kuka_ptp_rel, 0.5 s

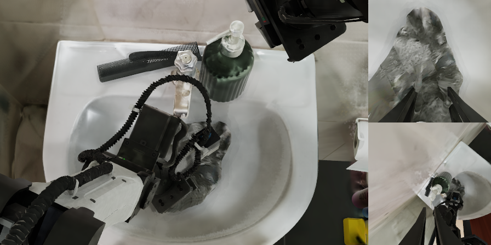R joints 36 110 112 -68 6 103, 379 -62 233, 41 15 -90, -84 -33 -44, 16. L joints -36 120 50 -3 13 28, 267 66 -79, 9 -35 -93, -92 -39 5, 52. Camera 148 77 663, 27 -6 -96, -21 -98 0

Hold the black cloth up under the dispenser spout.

R: GRIP(15.3)
L: PTP_REL {A1 -0.06, A2 -10.16, A3 0.40, A4 -10.57, A5 -0.06, A6 0.05}
L: GRIP(11.9)
